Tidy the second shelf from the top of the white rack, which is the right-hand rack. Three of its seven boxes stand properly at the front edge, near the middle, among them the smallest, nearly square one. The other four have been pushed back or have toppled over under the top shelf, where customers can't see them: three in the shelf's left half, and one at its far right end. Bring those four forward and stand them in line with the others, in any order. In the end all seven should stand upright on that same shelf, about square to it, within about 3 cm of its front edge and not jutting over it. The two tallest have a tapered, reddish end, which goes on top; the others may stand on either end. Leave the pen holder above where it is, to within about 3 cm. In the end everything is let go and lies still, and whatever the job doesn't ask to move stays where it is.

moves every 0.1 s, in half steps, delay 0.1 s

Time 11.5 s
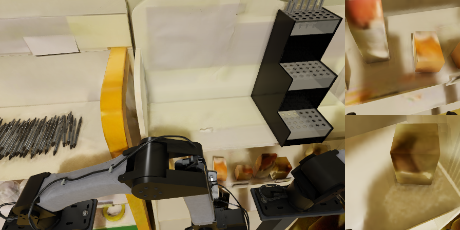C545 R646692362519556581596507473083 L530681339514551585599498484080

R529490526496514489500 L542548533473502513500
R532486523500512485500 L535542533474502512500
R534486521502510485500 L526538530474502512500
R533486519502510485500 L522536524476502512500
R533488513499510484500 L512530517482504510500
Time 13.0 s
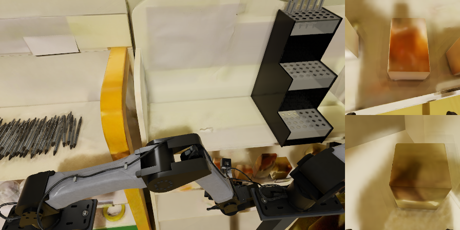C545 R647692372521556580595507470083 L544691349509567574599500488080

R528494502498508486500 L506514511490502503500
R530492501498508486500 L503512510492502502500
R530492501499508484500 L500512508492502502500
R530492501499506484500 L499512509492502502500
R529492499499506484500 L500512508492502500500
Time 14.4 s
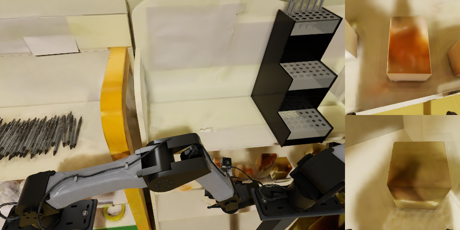C545 R648693372522556580595507469083 L544692350508568573599501488080

R525488500500506485500 L504506505
R523490501498504488500 L504506505
R521492500499504490500 L502506506
R521492500499504490500 L502506506
R521492500499504490500 L502506506
R519492500499504490500 L501506504
R519492500499504490500 L501506504
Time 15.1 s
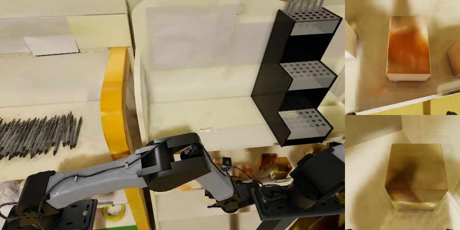C545 R648693372523556580595506469083 L544692350508569572599501488080

R519492500499504490500 L501504504
R519490500499504490500 L503504503
R517490501499504490500 L503504503
R518490503501502489500 L503504503
R518490503501502489500 L501504504
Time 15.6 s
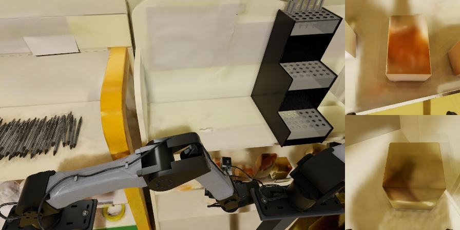C545 R649693372524556579595505468083 L544692351508569572599501488080

R516490503501502491500 L501504502
R515492502501502491500 L501504502
R524492517501502491500 L507506521502502499500
R535494533503502491500 L511508541504502499500
R537502545503504491500 L516512564508500498500
R528514542503504495500 L518512576510500497500
R515522529500506500500 L522508571511500496500
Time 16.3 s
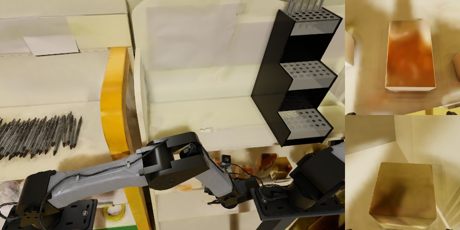C545 R653692377526552581595501469083 L544695356507569572599503488080

R512522517500506500500 L522506556511502494500
R512516513500508500500 L522506543509504495500
R514512510499508498500 L519508534507504496500
R511510509499506498500 L518506530506502494500
R511506509 L515502529506500494500
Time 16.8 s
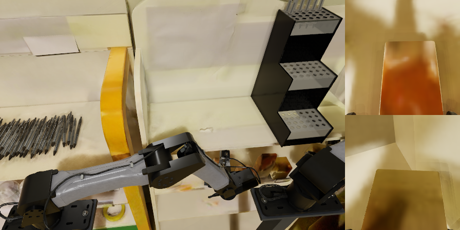C545 R654695382526552581595502468083 L546699364507567574599504487080

R513506508 L517500526506500494500
R511508507 L516500524506500492500
R509508508 L514500523505500494500
R508510506 L509500522505500494500
R507508502 L511498522505500494500
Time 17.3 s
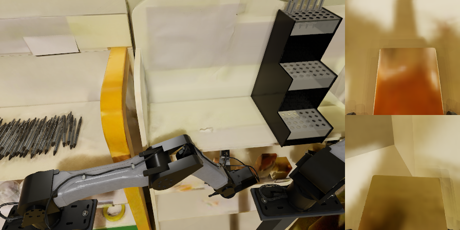C545 R655696383526551582595501468083 L547701367507566574599503487080

R506506500 L508498518
R506506498 L511496515503500495500
R506506498 L510494512
R506506498 L509492510
R506506498 L507494508
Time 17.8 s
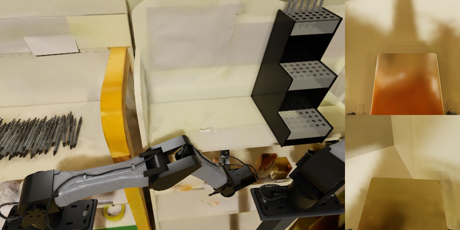C545 R656696384527551582595501468083 L547702369507566575599503488080

R506506498 L507494508
R504504499 L507494508
L507494508
L507494508
L507494508
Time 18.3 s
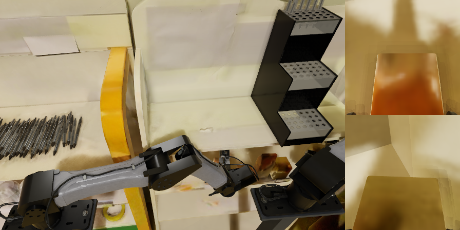C545 R656697384528552581594501467083 L547702369507566575599503488080

L507494508
L504496507
L504496505
L505498503
L506498500
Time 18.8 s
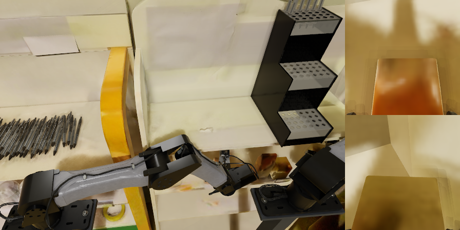C545 R656697384528552580594501466083 L547702370507566575599503488080

L506498500
L506498500
L506498500
L504498501
L504498501
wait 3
R499502503 L500502500
R497502505 L500506500
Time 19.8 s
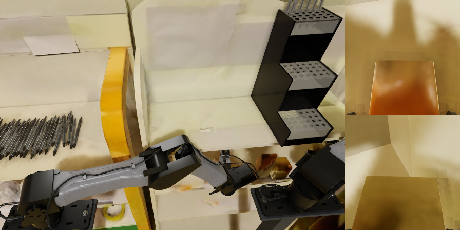C545 R656697384528552580594501466083 L548701370508565575599502488080

R497502505502500499495 L500506500500502500495
R501500504502500499495 L498506501500502500495
R505496503503502497494 L500502500500500500494
R508494504503502497494 L498504501500500500494
R508492504503500497494 L498504501500500500494
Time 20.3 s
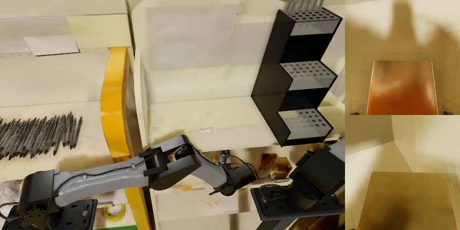C545 R655698384527553580594502467077 L548702370509565575599501487075

R508494504503500497494 L498504501500500500494
R508492504503500495494 L498502501500500500494
R507494502501500497494 L498502501500500500494
R507494502501500497494 L498502501500500500494
R505494503501500497494 L498502501500500500494
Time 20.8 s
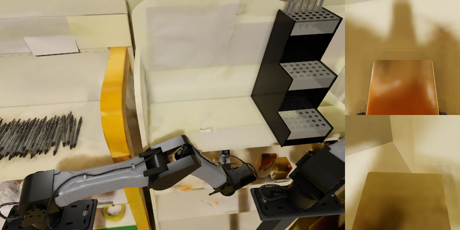C545 R655698384528553580594502466065 L548702370509565575599501487062

R505494503501500497494 L498502501500500500494
R505494503501500497494 L498502501500500500494
R505494503501500497494 L496502499501500502494
R505494503501500497495 L496502499501500502494
R505494503501500497495 L496504499499500503494
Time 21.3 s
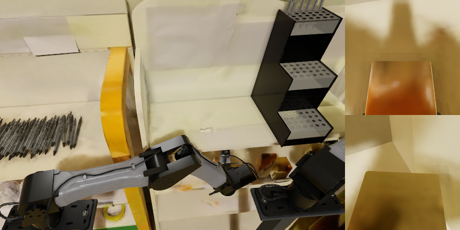C545 R655698384528553580594502466059 L549702370509565576599501487053

R505494503501500497507 L496504499499500503495
R505494503 L496504499499500503495
R503458501510492491500 L499484484499498498507
R500420500518484484500 L504466467501498496500
R479426486517470488500 L486466450501494496500
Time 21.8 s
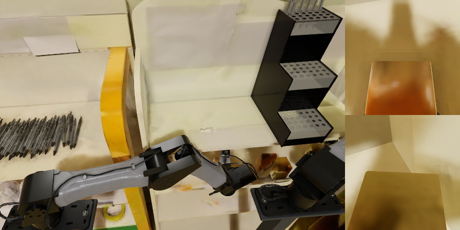C545 R655698384528552581594502466059 L548702370509565576599501487052

R466436477514460491500 L474466437499492496500
R466446471514452491500 L466468427498490494500
R454458466513448494500 L463468423500488492500
R449464466513446496500 L459468423500486492500
R447468464516446497500 L457468423500484492500
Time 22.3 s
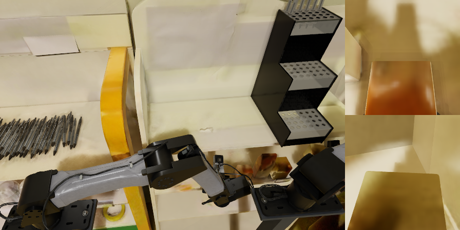C545 R649693377514548587599499484059 L539701360504565576600503492052

R457468478515458500500 L474466445500488492500
R467472483513464500500 L472468446501486491500
R480474490513468500500 L462468441502486493500
R492470494511476501500 L467468449501488496500
R498472494507482502500 L470494453506492500500
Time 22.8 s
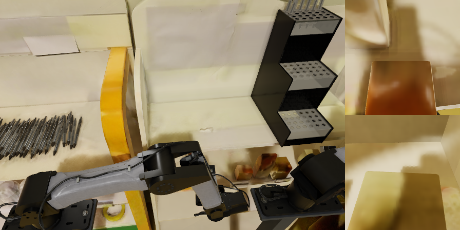C545 R643694372497547588600498505059 L531702350502564577600500498052

R497474497505486503500 L475518460513492502500
R499478498504488505500 L472532465516492505500
R501480497501492504500 L470550472523494507500
R503484497499494504500 L468564477524496509500
R501486497499494504500 L467574487522498510500
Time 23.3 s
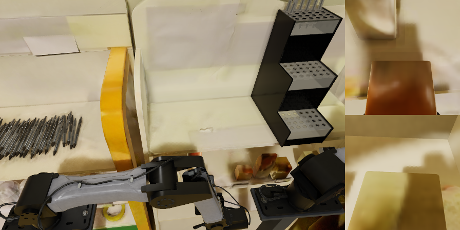C545 R643695371492549587599497511059 L530703346500552585600498501052

R502490499497494505500 L466582498519496507500
R498492501498496507500 L464582507510496505500
R492494500499496509500 L463578516506496505500
R487496500500498508500 L462568520500496506500
R485498498501498510500 L462560525499496509500
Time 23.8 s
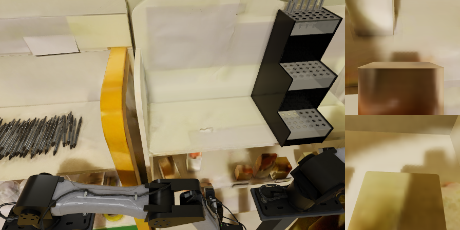C545 R644697371492551585599497512059 L531711345501533594600497500053

R483496499501498510500 L474530517498498507500
R483496499501496510500 L490498509497500503500
R483496499501496510500 L501470496497504503500
R481496500502496512500 L507448487497508503500
R483496499501498510500 L530414488497506499500
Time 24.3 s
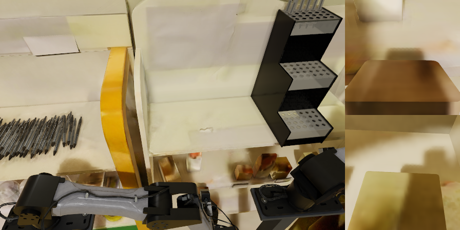C545 R644697371492552585599497512059 L526716345502533594600500498052

R481496500501498510500 L555392493498506494500
R481496500502496512500 L567392494499504490500
R479496498502496512500 L565396494501504489500
R480496498502496512500 L551412495500502494500
R480494498502498512500 L536424493
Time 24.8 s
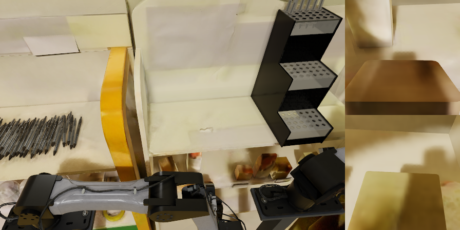C545 R644697371492552585599496512059 L530705345503534594600499497052

R480496498502496512500 L527432494
R479496498502496512500 L523438493
R480494498502498512500 L521440493
R480494498504498511500 L521442493
R480494498504496511500 L521440493
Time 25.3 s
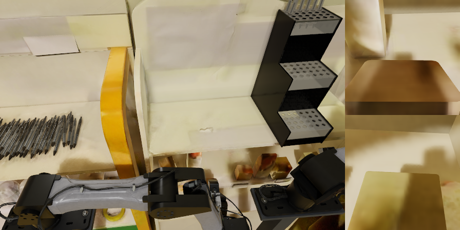C545 R644697371492552585599497512059 L534699346504534594600497496052

R479496498502496512500 L521440493
R479496498502496512500 L521438493
R480494498502498512500 L519442494
R480494498502498512500 L517448493
R480494498502496512500 L515454493
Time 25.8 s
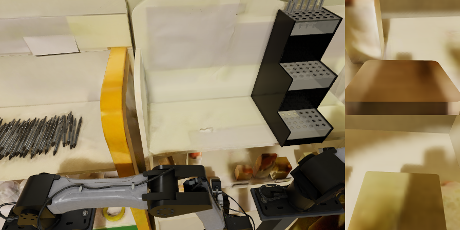C545 R644697371492552585599497512059 L535696346504534594600497496052

R479496498502496512500 L512456492
R480494498504496511500 L513456494
R481494500503498510500 L513456494
R481494500503496510500 L515456493
R480494498502496512500 L515456493
R479496498502496512500 L515456493
R480494498504498511500 L517456493
R481494500503498510500 L517456493
R480494498504496511500 L517456493
R479496498502496512500 L517456493
R479496498502496512500 L517456493
R481494500503498510500 L515458495
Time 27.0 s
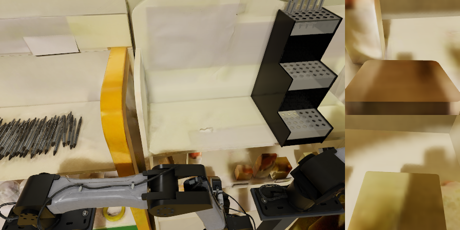C545 R644697371492552585599497512059 L535695346504534594600498496052

R481494500503498510500 L511466494
R480494498502496512500 L508470493
R479496498502496512500 L508472493
R480496498502496512500 L508472493
R481494500503498510500 L509472495
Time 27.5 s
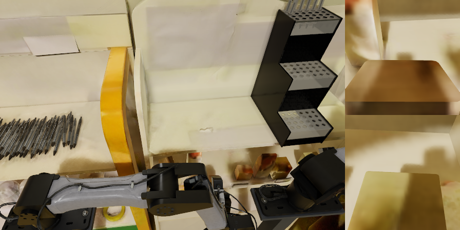C545 R644697371492552585599497512059 L536694346504534594600498496052

R481494500503496510500 L509472495
R480494498504496511500 L509472495
R479496498502496512500 L508472493
R480494498502498512500 L508472493
R481494500503498510500 L509474495
R481494500503496510500 L508476498
R479496498502496512500 L507480496
R479496498502496512500 L508482498
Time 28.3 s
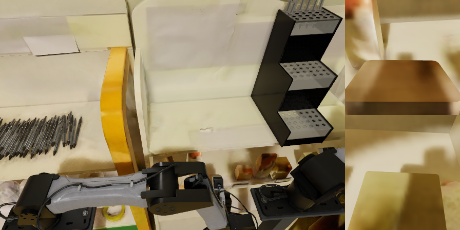C545 R644697371492552585599497512059 L536693346504534594600499496052

R480494498502498512500 L505486496
R481494500503498510500 L505488496
R480494498503496510500 L505488496
R480498496502496512500 L512490519506500498500
R481504491502496512500 L519494540510500499500
R481502493504498511534 L529498560516500499500
R479502492504498511534 L532504580522498497500
